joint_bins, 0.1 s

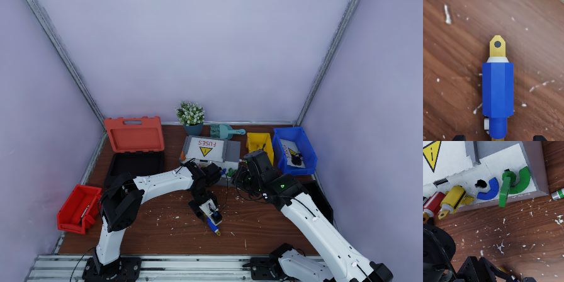R joints 30 61 63 -52 0 54, 246 -159 227, 55 33 -77, -25 -81 -52, 41. L joints -53 119 90 -62 25 91, 176 -45 55, -34 -25 -91, -59 81 1, 47. Camera -117 -69 877, 64 1 -77, 0 -100 -1

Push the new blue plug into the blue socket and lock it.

128 128 128 128 128 128 119 127 129 126 130 128 128 134
